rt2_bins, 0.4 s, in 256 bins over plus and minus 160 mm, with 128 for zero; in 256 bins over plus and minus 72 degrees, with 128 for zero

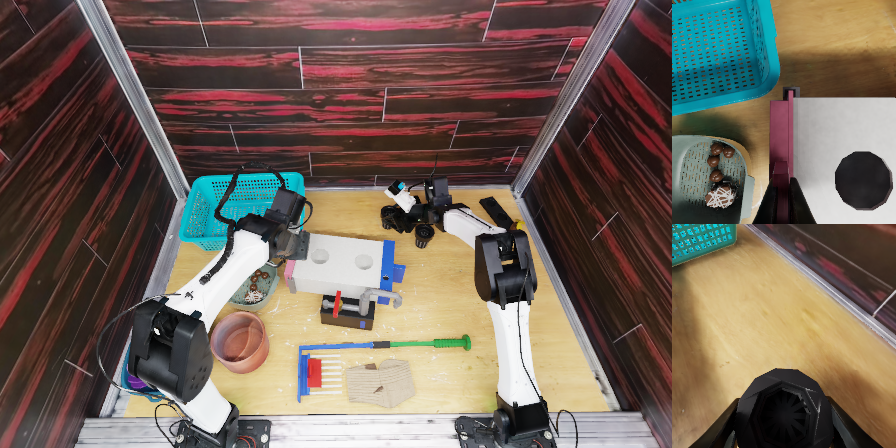R 586 -113 56, 48 66 -58, 81 -59 0, 56. L 388 163 168, 50 -6 -86, -15 -99 -2, 10. Camera -117 52 882, 63 0 -78, -1 -100 -1

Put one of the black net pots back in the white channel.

0 128 128 128 128 128 128 213 128 127 128 128 129 128 164
